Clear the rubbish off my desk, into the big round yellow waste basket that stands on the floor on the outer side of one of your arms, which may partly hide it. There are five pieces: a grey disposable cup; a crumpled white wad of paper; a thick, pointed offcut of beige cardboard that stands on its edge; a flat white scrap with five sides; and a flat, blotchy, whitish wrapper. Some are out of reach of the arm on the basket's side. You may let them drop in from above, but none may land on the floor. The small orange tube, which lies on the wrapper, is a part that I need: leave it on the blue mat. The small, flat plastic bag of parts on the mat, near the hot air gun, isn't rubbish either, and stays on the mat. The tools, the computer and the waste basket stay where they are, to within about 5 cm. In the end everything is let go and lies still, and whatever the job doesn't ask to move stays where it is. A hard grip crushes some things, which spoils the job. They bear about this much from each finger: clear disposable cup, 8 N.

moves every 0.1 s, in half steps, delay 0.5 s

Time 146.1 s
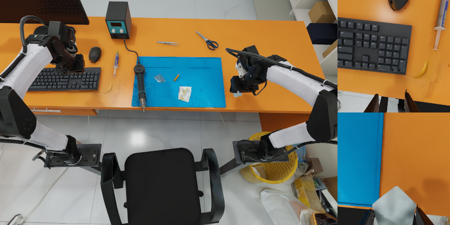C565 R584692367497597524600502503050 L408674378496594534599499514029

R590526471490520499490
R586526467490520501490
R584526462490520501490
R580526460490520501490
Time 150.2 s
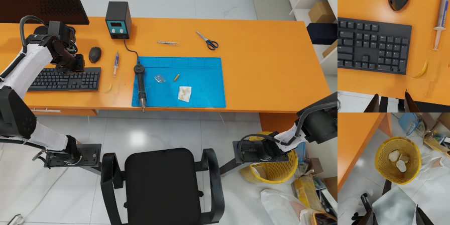C565 R666695327517598512557500418050 L408674378496594534599499514029

R502500500500500500533
R502500500500500500525
hold
hold
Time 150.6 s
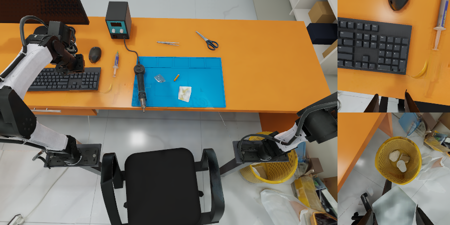C565 R666695327517598512557500418050 L408674378496594534599499514029

hold
R491500510
R483500517500496500500
R464500538500494500500
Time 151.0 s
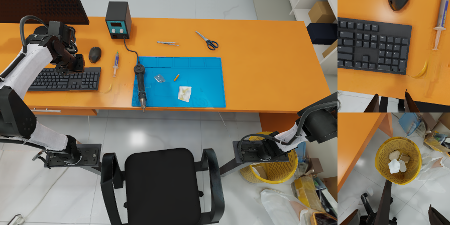C565 R666695327517598512557500418081 L408674378496594534599499514029

R447500557500490500500
R437500561500492500500
R431504554498494502500
R425512548496496504500
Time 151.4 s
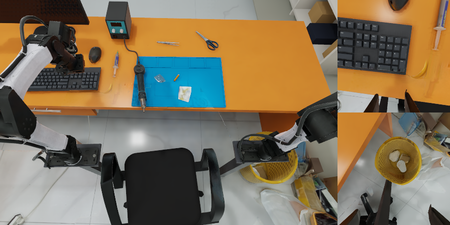C565 R666695327517598512558500418081 L408674378496594534599499514029

R422514544494496504500
R420514538494498504500
R418512534494498502500
R418512530494498502500
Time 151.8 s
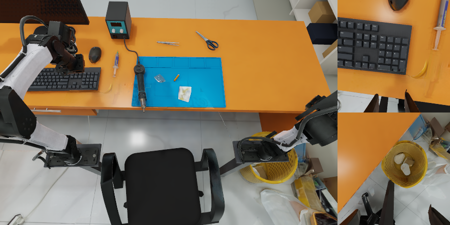C565 R659693339517597517566501425081 L408674378496594534599499514029

R417512524492498502500
R417514520492498502500
R419512518494498500500
R417512514494498500500
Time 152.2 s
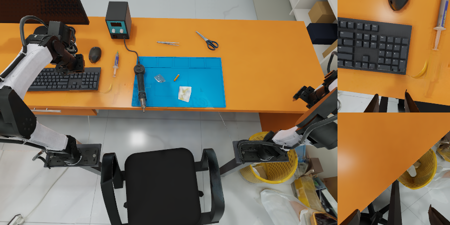C565 R648693350515597518572502431081 L408674378496594534599499514029

R415512510494498498500
R417512508492498498500
R418512502492498498500
R420512500494498498500
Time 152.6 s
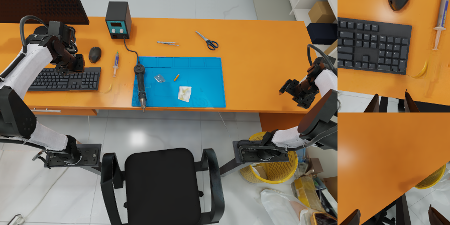C565 R635693359512597519577503436081 L408674378496594534599499514029

R422512502494498496500
R422512498494498496500
R422510498494498496500
R424504498496498496500
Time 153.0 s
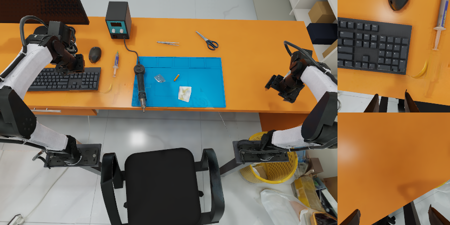C565 R620693363510598520582503443081 L408674378496594534599499514029

R424500502498498494500
R422498502500498494500
R424500502500498494500
R426500502498498494500
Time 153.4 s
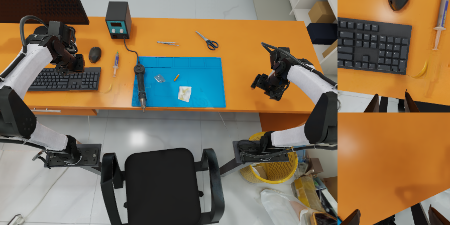C565 R606695365508598519586503449081 L408674378496594534599499514029

R424500502500498494500
R426500502500498494500
R426500502500496494500
R424500504500496494500
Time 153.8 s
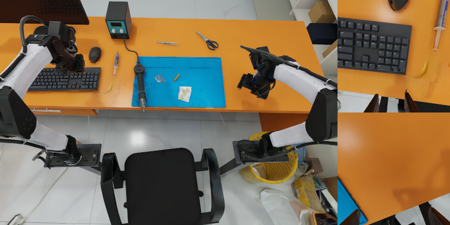C565 R591695366506598519590503456081 L408674378496594534599499514029

R424500504502496492500
R424500502502496492500
R426500502502494492500
R426500502502494494500
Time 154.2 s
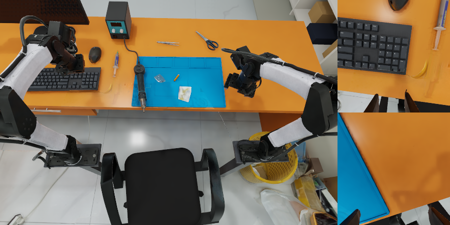C565 R577695368505598518592502461081 L408674378496594534599499513029

R426500504502494494500
R424502502502494494500
R424502502502494492500
R424504502502492492500
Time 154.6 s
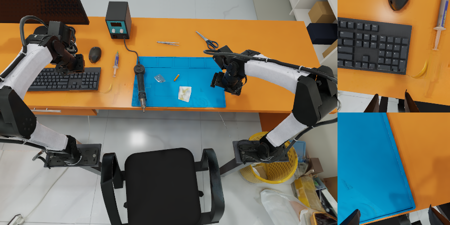C565 R562695369504598519595502467081 L408674378496594534599499513029

R424504504504492494500
R428504502504492494500
R454504498502496492500
R462504498502496492500
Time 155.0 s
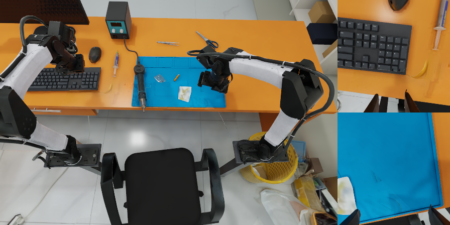C565 R548695371503598519596503474081 L408674378496594534599499513029

R466506498504496492500
R462508498504496492500
R466508494502496492500
R474508495502498492500
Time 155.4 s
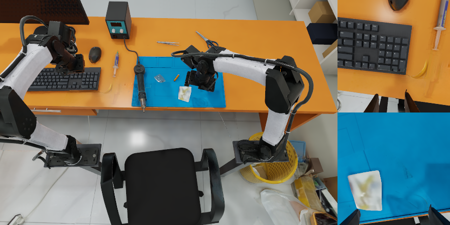C565 R535695372501598519598503480081 L408674378496594534599499513029

R480506495504498494500
R484506493504498492500
R490506493502500492500
R490510493502500492500
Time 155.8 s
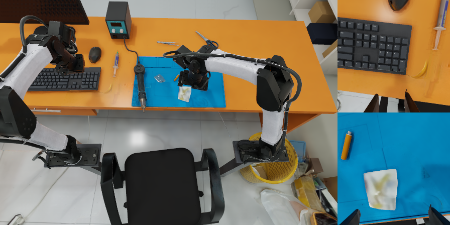C565 R528695373501598519598503483081 L408674378496594534599499513029

R492514494502500492500
R490516493502500492500
R492512492502500492500
R496508492502500492500
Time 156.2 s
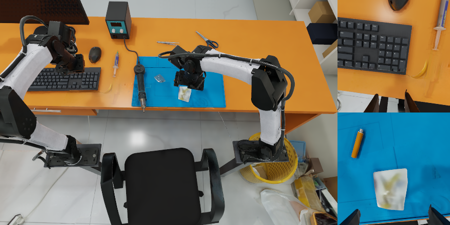C565 R525695373500598520599503485081 L408674378496594534599499513029

R500506492502500494500
R500504492504500494500
R503506490502500492500
R505506490502500492500
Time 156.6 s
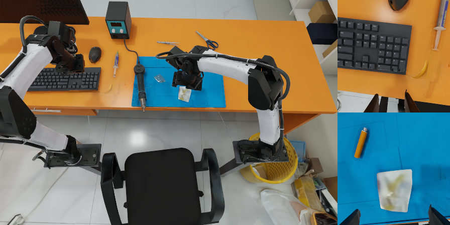C565 R523697374500598519599502485081 L408674378496594534599499513029

R504506492502502494500
R504506496
R506506496
R504506496
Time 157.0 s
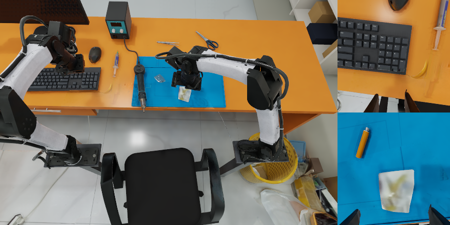C565 R522697374500598520599502485081 L408674378496594534599499513029

R504506496
R504506496
R504504496
R502504496
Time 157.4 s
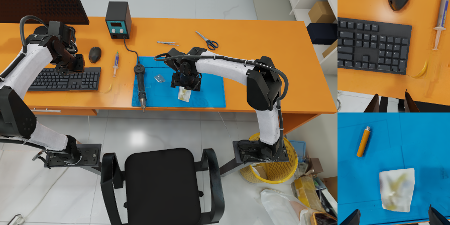C565 R522697373502598521599501485081 L408674378496594534599499513029

R502504496
R502504496
R502504496
hold
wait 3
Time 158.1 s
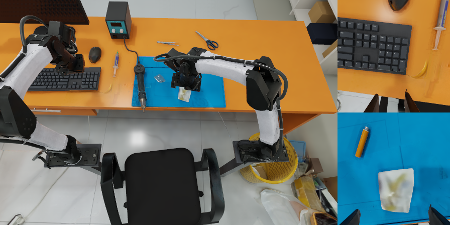C565 R523697373503598521599501484081 L408674378496594534599499513029

R500508500
R500516500
R502530500500498500500
R498536504
R500536502
R500530504
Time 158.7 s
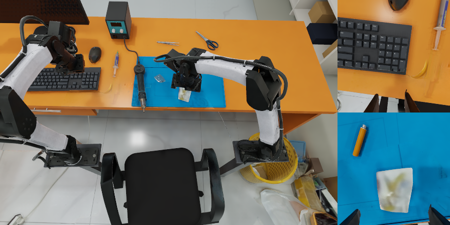C565 R523698372504598521599500485081 L408674378496594534599499513029

R498524504
R498520504
R498518504
R498518504
